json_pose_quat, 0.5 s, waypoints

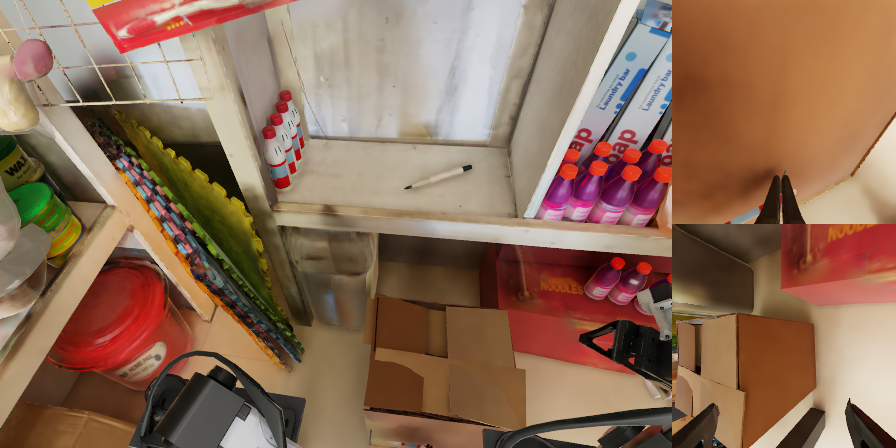R 236 -340 379, 42 51 -75, -1 -82 -57, 89. L 82 -71 139, 90 -38 -23, -38 -92 2, 0. Camera -85 1 1038, 63 19 -75, 18 -98 -10
{"right": {"position": [0.236, -0.340, 0.379], "rotation": [0.289, -0.933, 0.068, -0.202], "gripper": 0.089}, "left": {"position": [0.082, -0.071, 0.139], "rotation": [0.129, 0.769, -0.148, 0.608], "gripper": 0.000}}

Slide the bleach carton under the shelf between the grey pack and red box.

{"right": {"rotation": [0.289, -0.933, 0.069, -0.201], "gripper": 0.090}, "left": {"position": [0.108, -0.045, 0.133], "rotation": [0.081, 0.772, -0.149, 0.612]}}
